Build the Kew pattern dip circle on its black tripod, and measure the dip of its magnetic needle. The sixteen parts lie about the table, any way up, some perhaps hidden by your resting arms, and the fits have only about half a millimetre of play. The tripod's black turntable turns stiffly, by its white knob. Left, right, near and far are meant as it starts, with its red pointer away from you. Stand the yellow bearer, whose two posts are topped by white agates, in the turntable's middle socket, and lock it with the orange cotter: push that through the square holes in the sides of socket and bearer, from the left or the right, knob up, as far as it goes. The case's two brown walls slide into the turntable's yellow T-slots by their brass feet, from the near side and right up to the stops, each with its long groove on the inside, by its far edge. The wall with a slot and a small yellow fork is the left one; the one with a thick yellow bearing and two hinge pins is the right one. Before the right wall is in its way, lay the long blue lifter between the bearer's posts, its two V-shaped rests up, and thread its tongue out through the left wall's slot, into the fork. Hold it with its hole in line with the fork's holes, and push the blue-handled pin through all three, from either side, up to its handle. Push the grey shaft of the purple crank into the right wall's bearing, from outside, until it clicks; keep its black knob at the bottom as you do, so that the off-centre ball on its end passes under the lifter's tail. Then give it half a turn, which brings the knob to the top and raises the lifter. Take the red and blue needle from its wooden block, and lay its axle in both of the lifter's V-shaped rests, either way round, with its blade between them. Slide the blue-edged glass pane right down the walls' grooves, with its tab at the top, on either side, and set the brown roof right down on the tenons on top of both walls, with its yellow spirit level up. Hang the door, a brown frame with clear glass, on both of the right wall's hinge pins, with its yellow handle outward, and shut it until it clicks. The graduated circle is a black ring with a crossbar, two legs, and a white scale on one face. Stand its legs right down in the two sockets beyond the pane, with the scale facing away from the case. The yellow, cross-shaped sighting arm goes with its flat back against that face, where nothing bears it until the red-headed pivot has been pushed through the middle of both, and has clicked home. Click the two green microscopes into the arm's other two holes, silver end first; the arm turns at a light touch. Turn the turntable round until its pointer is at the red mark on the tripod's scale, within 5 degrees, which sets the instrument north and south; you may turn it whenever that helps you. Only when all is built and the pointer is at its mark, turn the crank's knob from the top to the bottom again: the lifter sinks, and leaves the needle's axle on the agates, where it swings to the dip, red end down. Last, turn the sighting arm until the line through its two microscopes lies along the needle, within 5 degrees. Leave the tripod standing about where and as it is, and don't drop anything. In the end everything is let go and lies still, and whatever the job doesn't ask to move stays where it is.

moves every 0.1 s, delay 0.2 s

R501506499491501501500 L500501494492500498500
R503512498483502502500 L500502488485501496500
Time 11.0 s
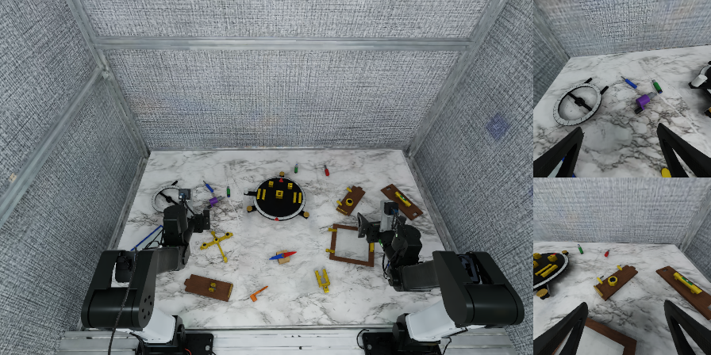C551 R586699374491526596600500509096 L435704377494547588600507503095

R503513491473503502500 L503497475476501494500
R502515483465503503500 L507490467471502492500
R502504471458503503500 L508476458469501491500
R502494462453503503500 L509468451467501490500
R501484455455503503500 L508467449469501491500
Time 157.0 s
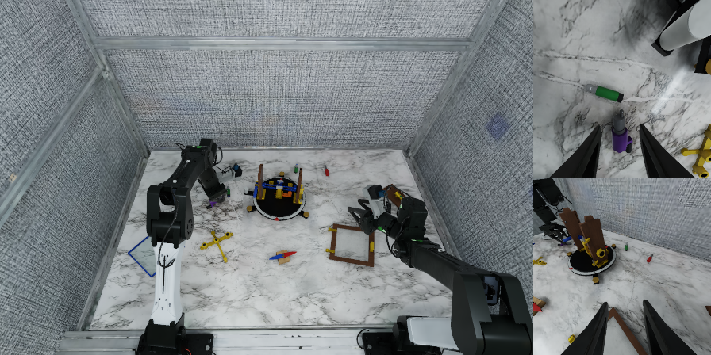C551 R567689374447537577582500557043 L452716398512599509550502414050

L501519503
L501519502
L501519502
L501516502
L501508503
L500500503
hold
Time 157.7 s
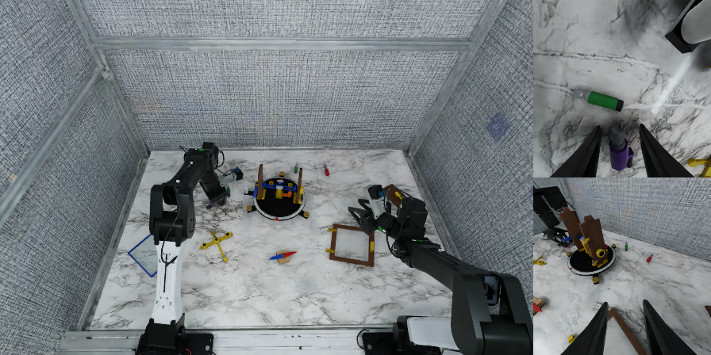C551 R568689374447537577582500557043 L452721398512599506551500414050

hold
hold
hold
R492494500500498495500 L500500499500500500460
R485489501500496490500 L500500499500500500460
R478485498499494483500 L495489502502499499469
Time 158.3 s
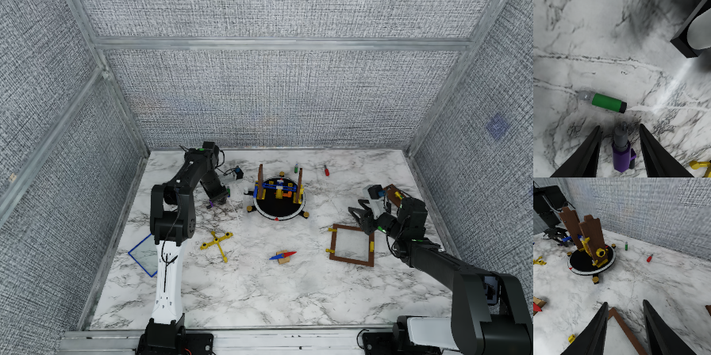C551 R568689374447537576582500557043 L452721399511599507551501414041

R472485493498492479500 L490478504503498499485
R462491486495488470491 L491475502502498499486
R453499481492484462490 L494471501502499499486
R444496474495478455493 L495468497
R443493470497475452500 L496465493500500500490
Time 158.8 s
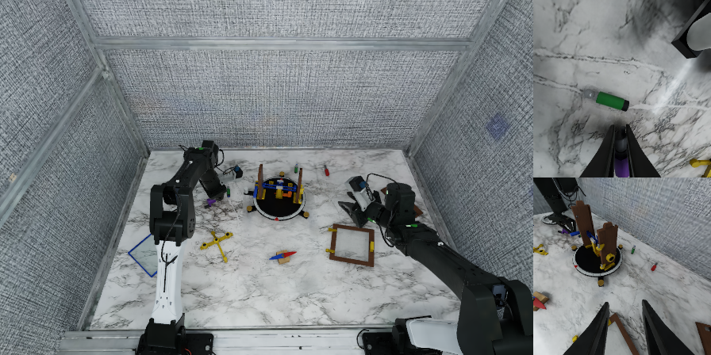C551 R555681375448548570573482566038 L451720400511599508551501414016

R448496464500474450500 L509453493500494495490
R452496461502473450500 L521439496502488491490
R459497457505472450500 L530443488499474485490
R464496457507471450500 L535451478495462480490
R469495456510470451500 L538458466489454476490
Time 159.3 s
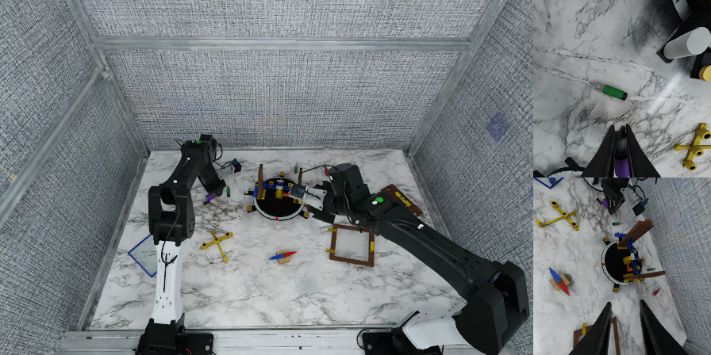C551 R525670365455570556524449583035 L452712399513599508558499419016

R472493456511469452500 L537464463486450474490
R476494458512471457500 L537465466483448474490
R479494461513472461500 L537465467482448474490
R486498467512476466500 L537463467479448474490
R489500472511479470500 L537464464476449474490
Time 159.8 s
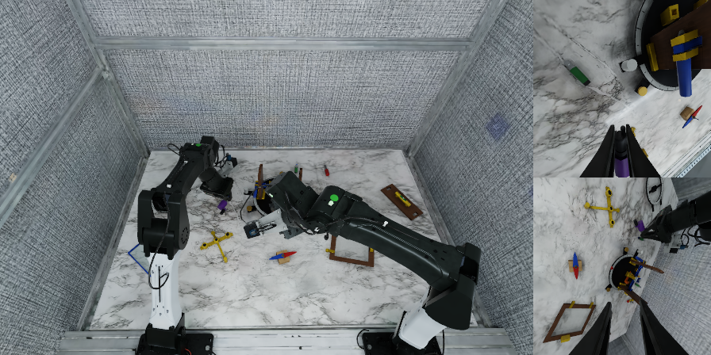C551 R503663348470580552462440570035 L465702384532595503589472463016

R491502480510483476500 L535464464473450475490
R491504484510485480500 L535465463471452475490
R494516495506490486500 L533466461467454476490
R496527505502494490500 L532467459465456477490
R499528511501498494500 L529469459464459478490
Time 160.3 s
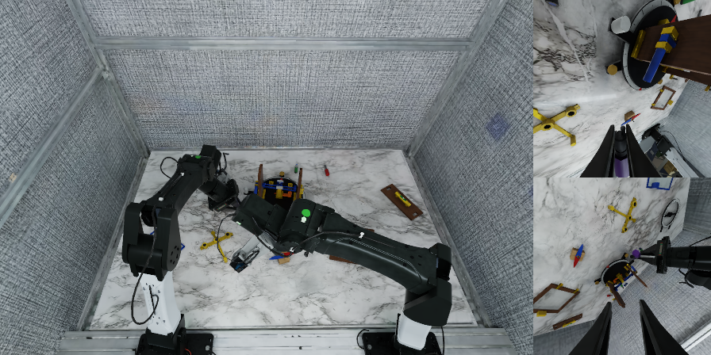C551 R495661338478580556431447548035 L478693369553585500580450532016

R499526512501500495500 L527471459464463480490
R503515509 L523473464467469482490
R505505505502502499500 L521476468470474485490
R506503502 L517479473475479487490
R506502501 L514482475478483489490
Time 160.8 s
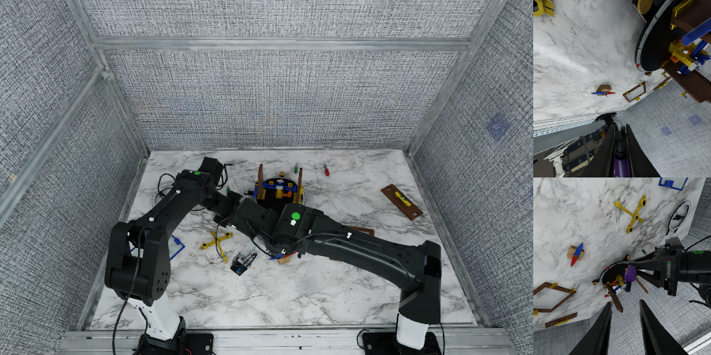C551 R494668341480580556426450545035 L487686355570572496544462582016

R506501501 L511483479482487490490
R506501500 L510484481485489491490
R506501500 L508486484488491492490
R506501500 L506487485490493494490
R505499500 L504492489492494496490
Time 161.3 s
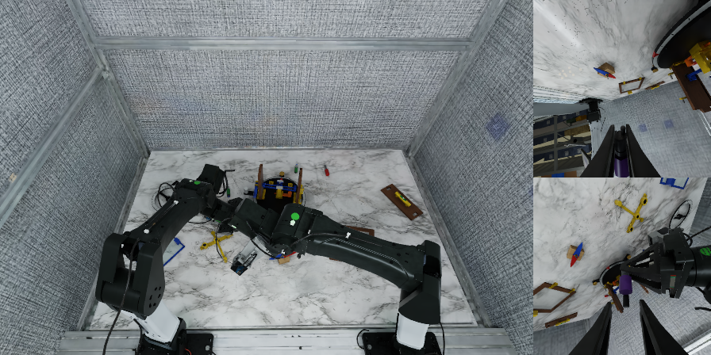C551 R494669341481580557426450545035 L491683349577564493523482596016

R503496500 L503497492493496497490
R502494500 L502497492495498497490
R501496500 L502495493497499497490
L502495494498500497490
L502495494499500497490
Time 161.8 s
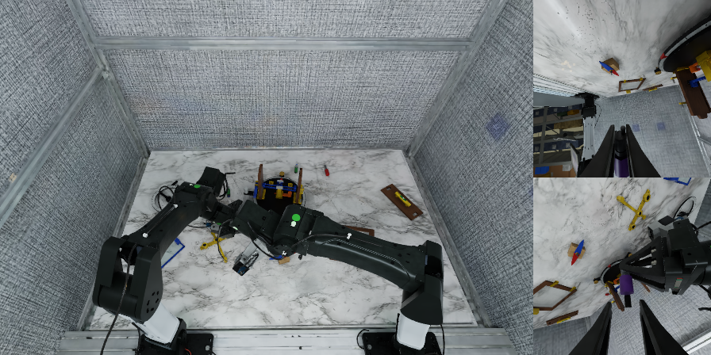C551 R496668341482580558426451545035 L492682347578563493517490598016

R500502500 L502495494499501497490
R500502500 L502495494499501497490
L502495494
L501495495
L501496496
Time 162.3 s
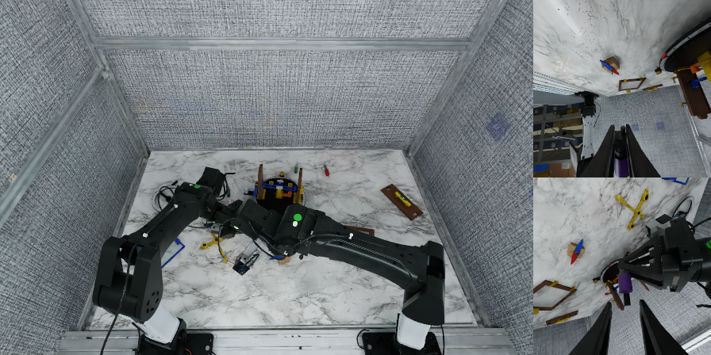C551 R496668341482579558426450545035 L492682347579562493516491598016

L500497498
hold
hold
hold
hold
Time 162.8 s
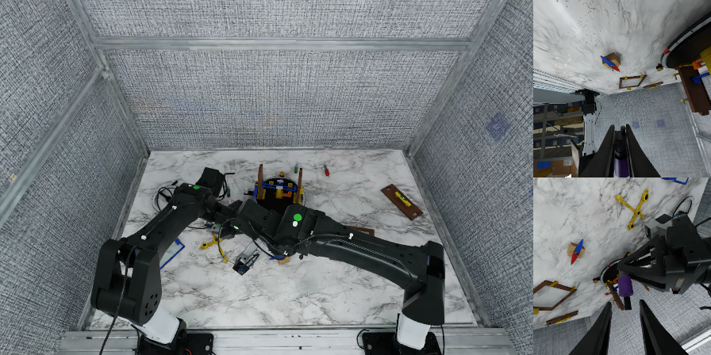C551 R496668341482579558426450545035 L493681346580560492516491598016

R500501502498497496500
R500500505497495493500
R495503511498493492500
R490508515499491493500
R494520510498492492500
R497527506497493492500
R496521502498495495500
R496517500498496496500
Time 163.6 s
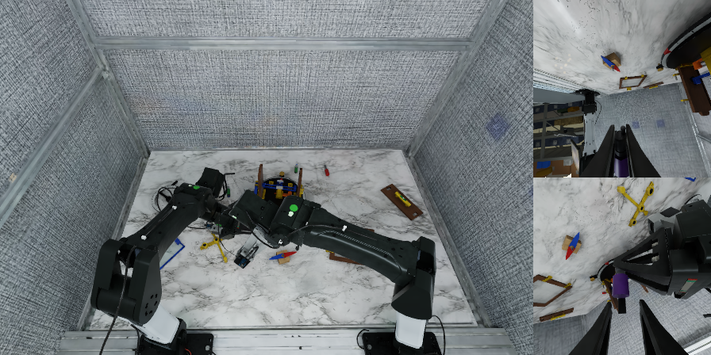C551 R496670346485581557422455543035 L493681346580560492516491598015

R494511500499496498500
R494509500499497498500
R495509500498497498500
R495509500498497498500
R496508500499498498475
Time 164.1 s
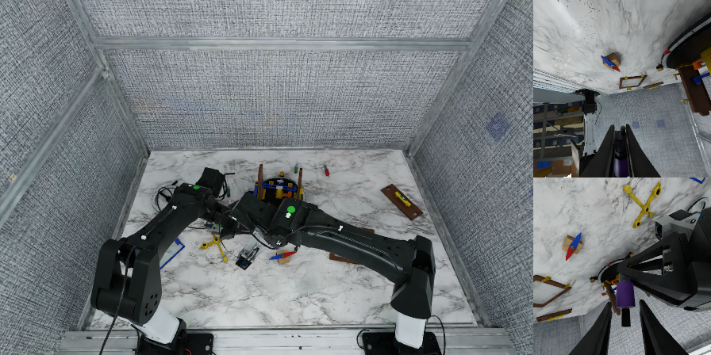C551 R496672347485582556420457542035 L493681346580560492516491598015

R497504500499498499475
R498500500500499500486
R499500500500499499489
R500500500500499499489
R500500500500499499489
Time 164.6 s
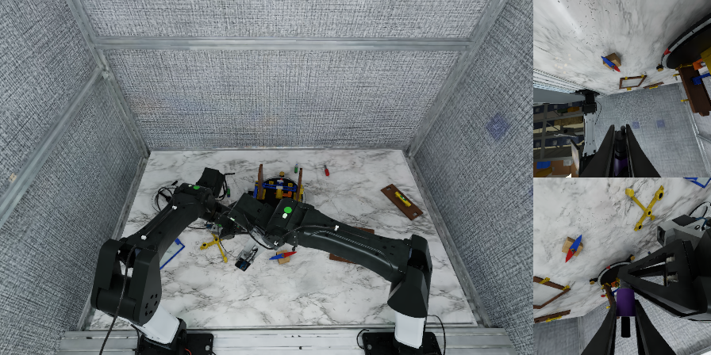C551 R495674347485582555419458541022 L493681346579560492516491598015

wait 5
L501500500500500500520
L501500500500500500520
L501500500500500500517
hold
R501497500
R500497500500502502490
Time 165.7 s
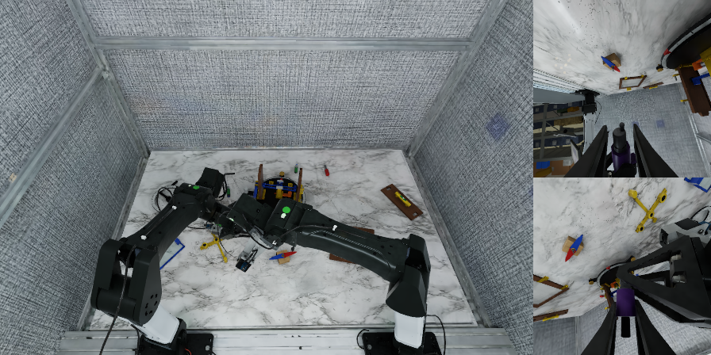C551 R495675347486583554417460539022 L493681346579560492516491598034

R501497500 L497491498500501499500
R501497500 L494483496500502497500
R501497500 L488478496500503497500
R501497500 L485474497501503497500
R501497500 L477476507512504499500
R501497500 L472479514522506501500
R501497500 L473493520536511503500
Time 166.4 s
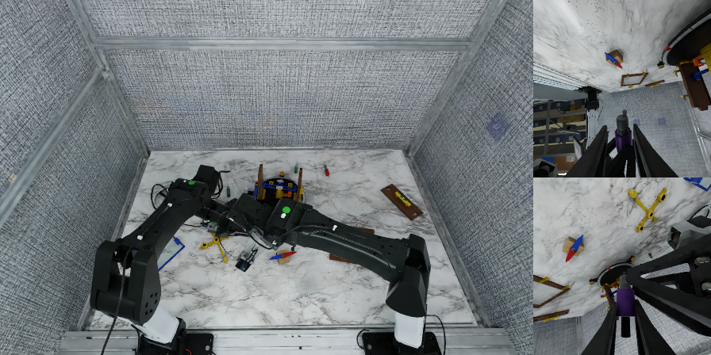C551 R495675347486583554418460540022 L489677345580560491518491598034

R501497500 L476505525547516504500
R505499499497500501490 L480513526554519507500
R510500497494499501490 L480516529557520510500
R513502500491501503490 L480511533560521513500
R515504502489502505490 L480506536563521514500
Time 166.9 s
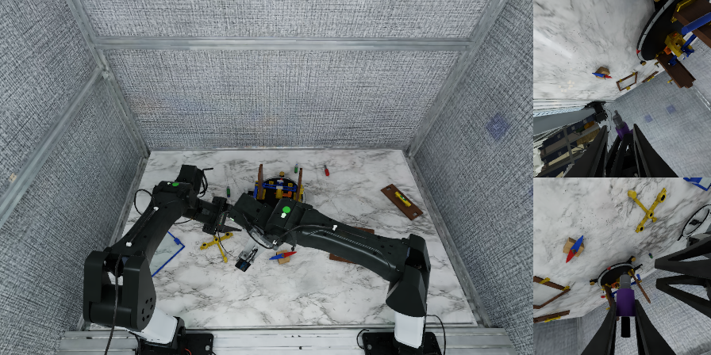C551 R495675347486584553418460541022 L481678349578562504532455584034

R515509509485504509490 L479503537564520517500
R514514514481506513490 L478502537564519519500
R523519523474511520490 L477499537564518522500
R531522529469514525490 L476495538565518524500
R539530536465517529490 L476492537565517527500
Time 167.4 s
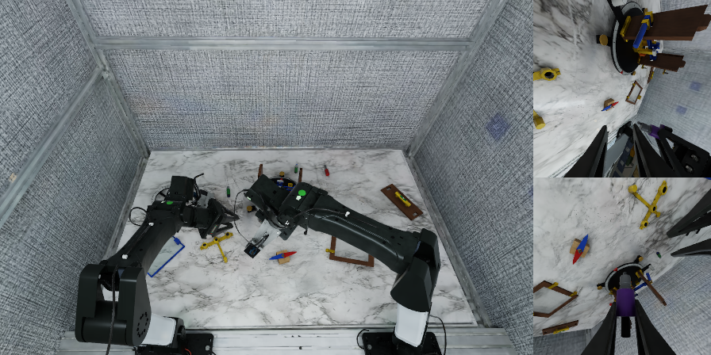C551 R502677352481589541426460554022 L474686354572564526556423532034

R540536541463519532490 L476489537565515529500
R538536541465519537490 L476488534561513529500
R536537541466519540490 L476486531558511529500
R535537538470518541490 L477484528551508527500
R534532537474518541490 L480482525546507526500
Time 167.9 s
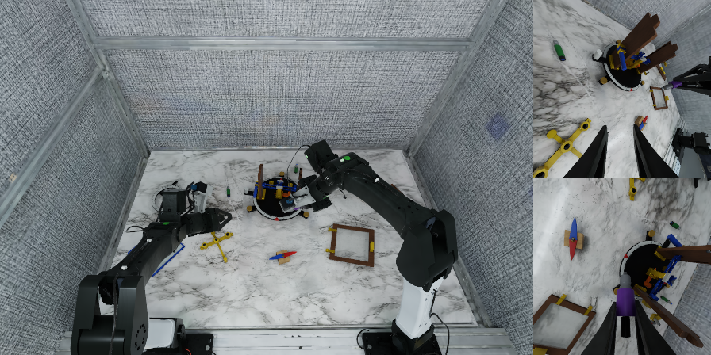C551 R526688373459590515463469588022 L466692361564558551576441472034

R527526531480515537490 L483486523538505522500
R522522526484513534490 L484493521531504520500
R515518520487510530490 L486493518526502516500
R511516516490509527490 L487494515523501514500
R505515513491507522490 L489492513520501512500
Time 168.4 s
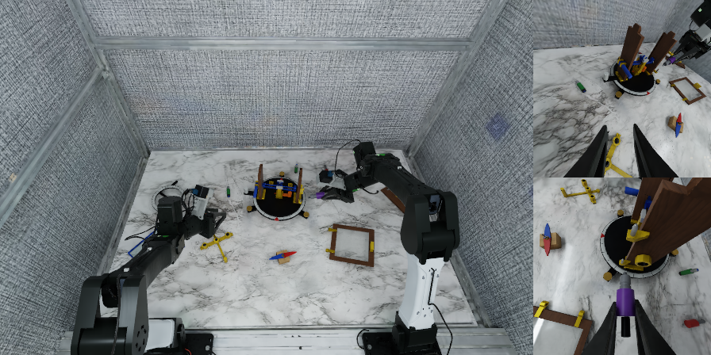C551 R547699390427567511503487599022 L461695366557549567582478447034

R501515511492506518490 L491490512519501510500
R488508507496502512490 L491485513517499508500
R476501501499499507490 L489483514515496506500
R477501498497499506490 L490484513512496504500
R481504496494500505490 L491486511510496503500
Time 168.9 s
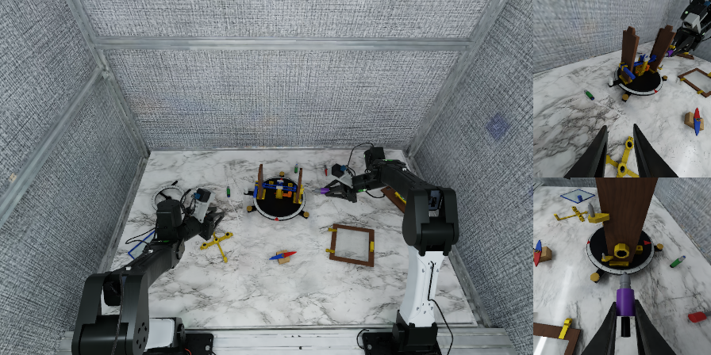C551 R549701396419556515513493599022 L460694367555544571581492442034

R488504496495500505490 L492488509509497503500
R493504496496500505490 L492489508508497503500
R494504495497499504490 L493489508508497503500
R494505494497498504490 L493489508507497502500
R494504494497498504490 L494490507507498502500
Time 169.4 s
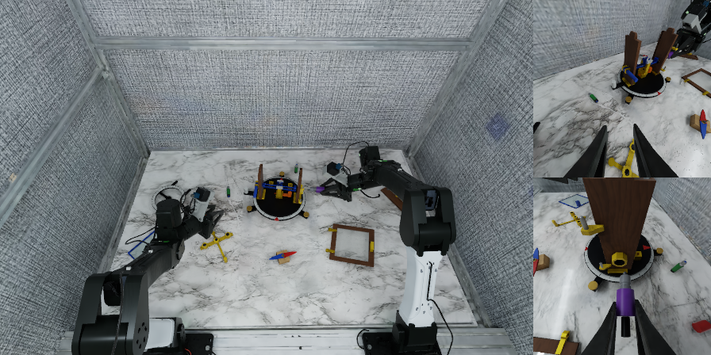C551 R545701396418555515515495599022 L459693368553543573582496443034

R494504495498498503490 L496492505505499501500
R496505496498498502490 L498495503503500501500
R497505497 L500498501
R497505498
R499505499
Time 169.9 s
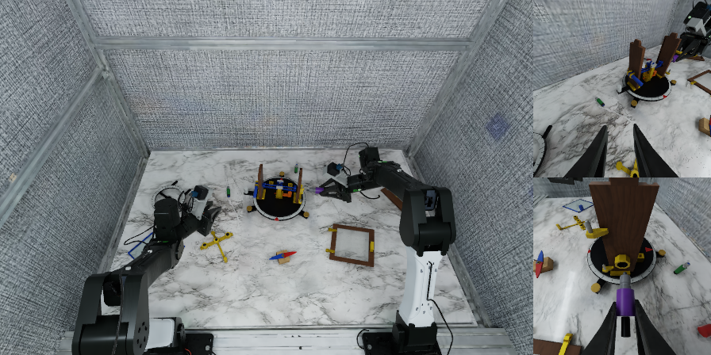C551 R544701395416553514514497599022 L457691370551539577583501445034

R500504500
R500502500
hold
hold
hold
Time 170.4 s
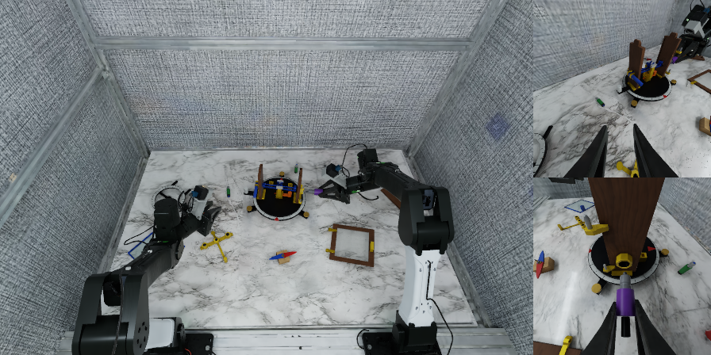C551 R544703395416553512514499599022 L457691370551539577583501445034

hold
R500498501
R500498501
R501498501
R501498502
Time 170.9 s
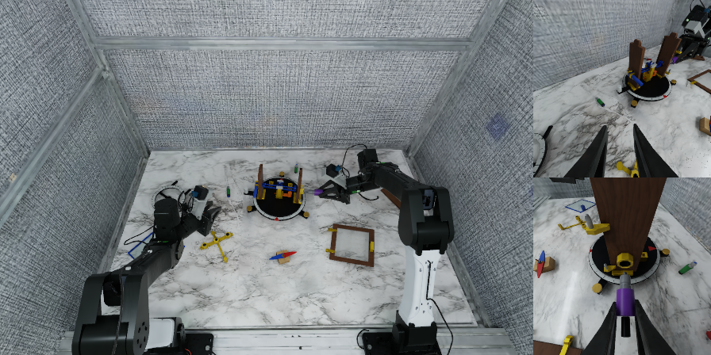C551 R544703395416553512513499599022 L457691370551539577583501445034

R501498502
R500499501
R500500500
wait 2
R495503499498500502490
R491506499497499505490
R490503499497500505490
R492500500497501504490
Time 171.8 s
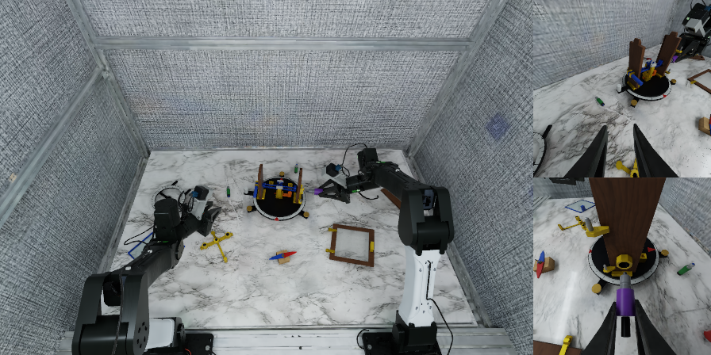C551 R543702395416552512513498599022 L457691370551540577583501445034

R495498500498501503490
R496499499498501503490
R497499499
R496499499
R496500498
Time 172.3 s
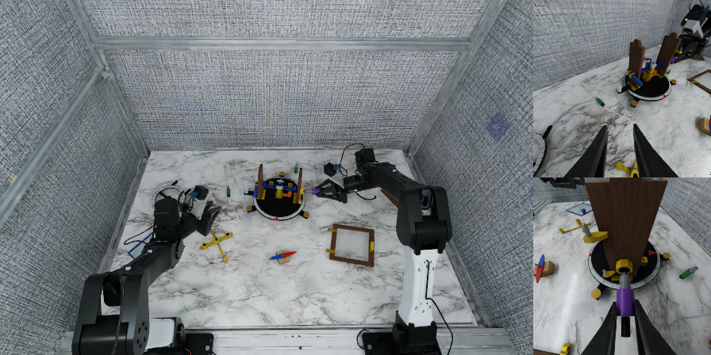C551 R541702395415551511513500599022 L457691370551539577583501445034

R496500498
R496500498
R497500498
R497500498
R498500498
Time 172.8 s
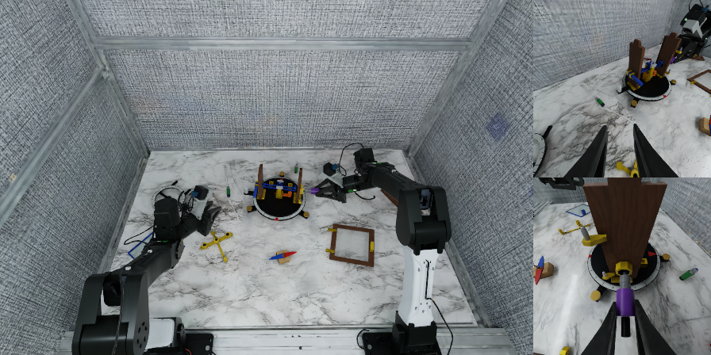C551 R540702395414550511513500599022 L457691370551539577583501445034

R498500498
R499500498
hold
hold
hold
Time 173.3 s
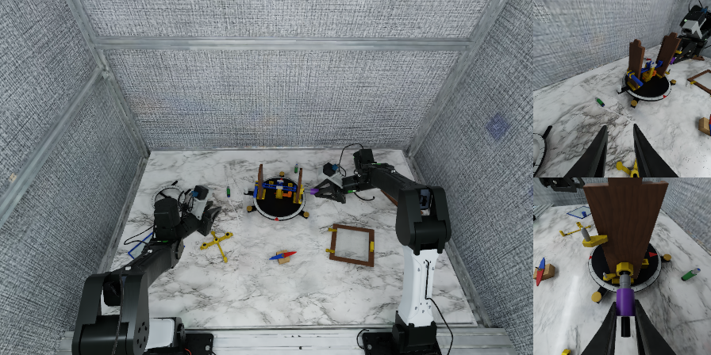C551 R540702395414549511513501599022 L457691370551539577583501444034

hold
R500499500
R499499501501500498490
R499499501
R498499501
R499499501
R500499502
R500499502
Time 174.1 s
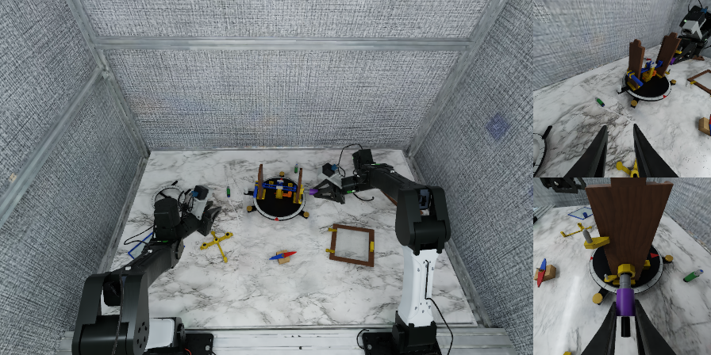C551 R539702395413549510513502599022 L457691370551539577583501444034

R499499502
R499499502
R499499502
R499499502
R499499502
R498499502
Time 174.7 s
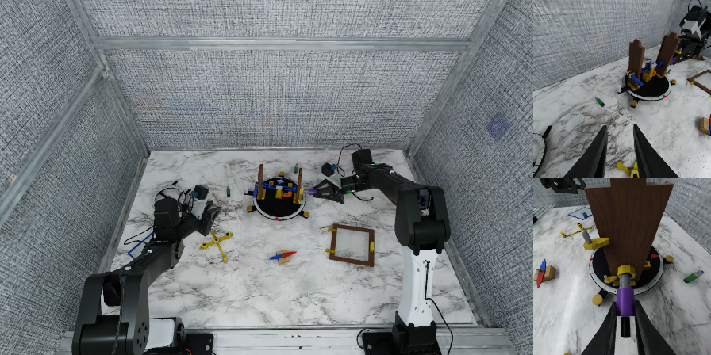C551 R539702395413549510513502599022 L457691370551539577583501444034

R497499502
R496499502501501497490
R494499502500501496490
R493499502500500496490
R491499502501500496490
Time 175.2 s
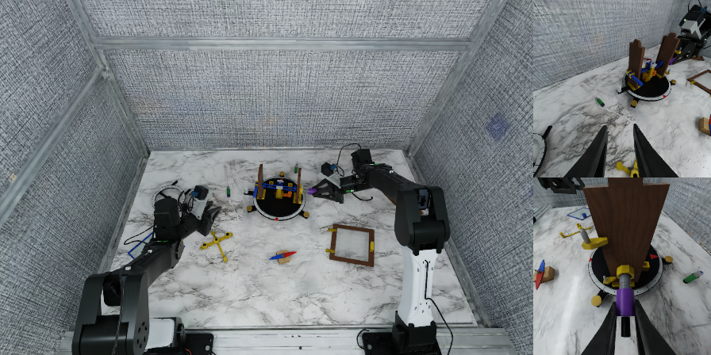C551 R538702395414549511514502599022 L457691370551539577583501444034

R492500501501500496490
R495500502
R497500501
R497500501
R497500501
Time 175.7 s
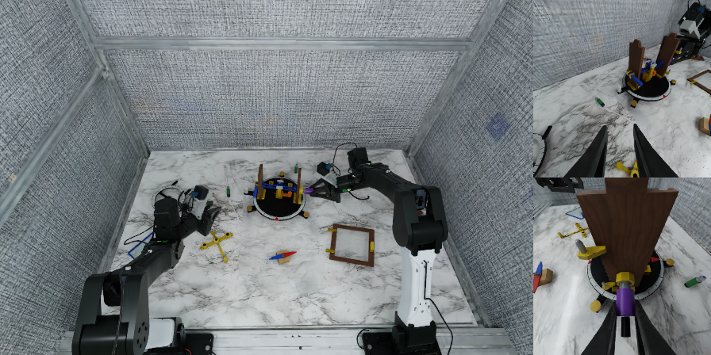C551 R536702395414551511513501599022 L457691370551539577583501444034

R498500501
hold
hold
hold
R499503498498501494490
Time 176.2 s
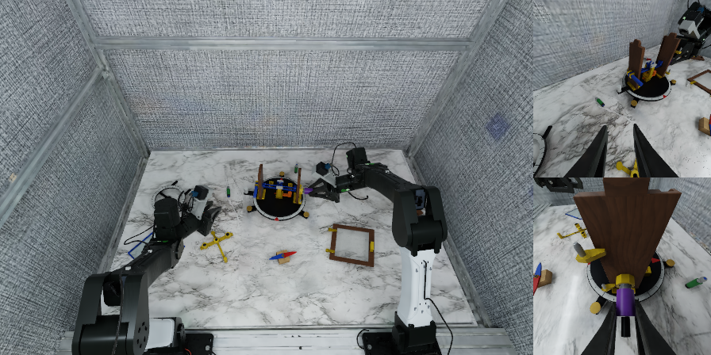C551 R535702395415551511513501599022 L457691370551539577583501444034

R499507495495502489490
R499517493494502492490
R498527490492501496490
R496525490493500499490
R493523490494499499490
R491522489494498499490
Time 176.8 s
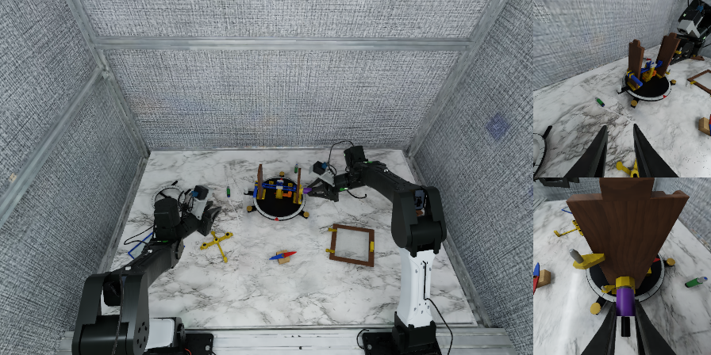C551 R534702396417555511514501599022 L457691370551539577583501444034

R490520488494498500490
R490520488494498500490
R489519488494497500490
R491520489494498499490
R494521489494498499490
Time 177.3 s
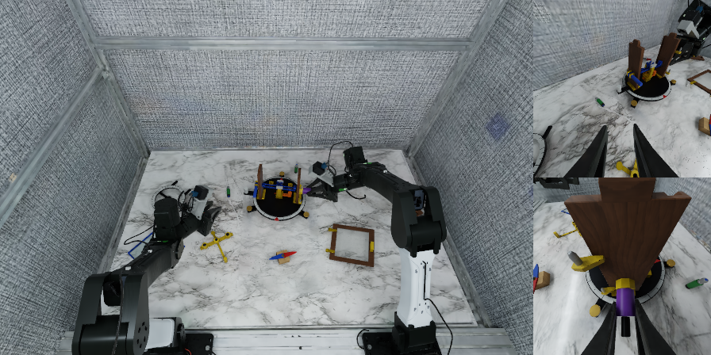C551 R533702396417554512515501599022 L457691370551539577583501444034

R497511495497499499490
R501500501500500500490
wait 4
R499501500500500500527
R500501500500500500527
R500500500500500500520
hold
R502499501
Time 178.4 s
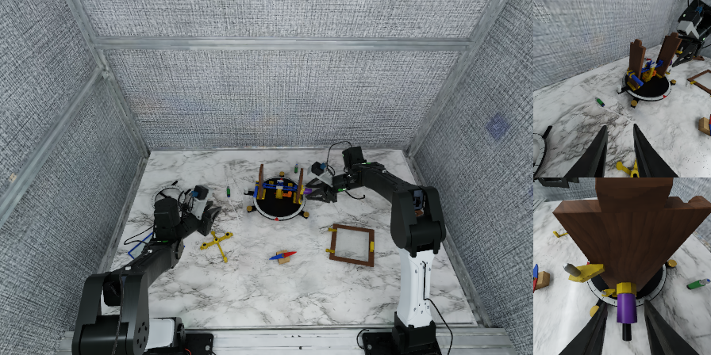C551 R533702395417555511514501599046 L457691370551539577583501444034

R502499501
R508495501
R512492501499501499500
R514485500500500500500
R517480500502499500500
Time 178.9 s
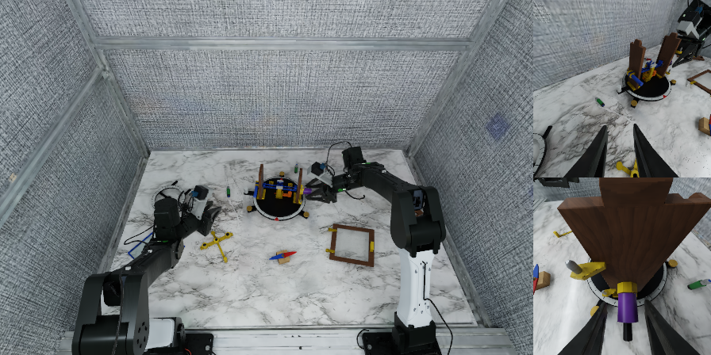C551 R533702395417555511514502599047 L457691370551539577583501444034

R518480496513496503506
R517479493524494506506
R515478487538490510500
R513475489550487512500
R510476494559484513500
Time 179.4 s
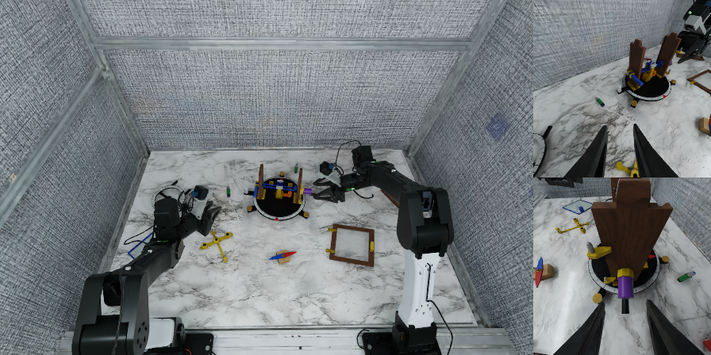C551 R540699394417553515514494599052 L457691370551539577583501444034

R507477498564483512500
R505487500564482511500
R504496500563483510500
R503499501560484508500
R502507500555485506500
